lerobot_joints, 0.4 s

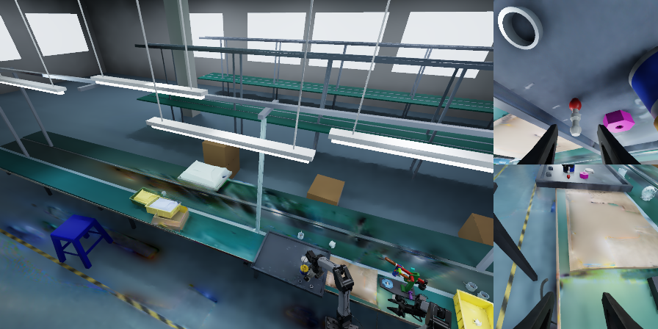R joints -16 81 29 -33 -60 -95, 223 -105 75, 27 83 -49, 96 -24 14, 53. L joints 39 107 74 -51 17 -102, 307 391 63, 25 -16 -96, 64 77 4, 44. Camera -861 589 1754, 80 25 -54, 30 -95 0
{"right_j1.pos": -16.2, "right_j2.pos": 81.4, "right_j3.pos": 28.8, "right_j4.pos": -32.6, "right_j5.pos": -59.6, "right_j6.pos": -94.5, "right_grip.pos": 58, "left_j1.pos": 38.8, "left_j2.pos": 107.2, "left_j3.pos": 74.3, "left_j4.pos": -51.1, "left_j5.pos": 17.1, "left_j6.pos": -102.1, "left_grip.pos": 48}

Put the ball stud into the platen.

{"right_j1.pos": -16.2, "right_j2.pos": 81.4, "right_j3.pos": 28.8, "right_j4.pos": -32.6, "right_j5.pos": -59.6, "right_j6.pos": -94.5, "right_grip.pos": 59, "left_j1.pos": 38.3, "left_j2.pos": 108.9, "left_j3.pos": 74.7, "left_j4.pos": -51.2, "left_j5.pos": 16.5, "left_j6.pos": -102.0, "left_grip.pos": 47}
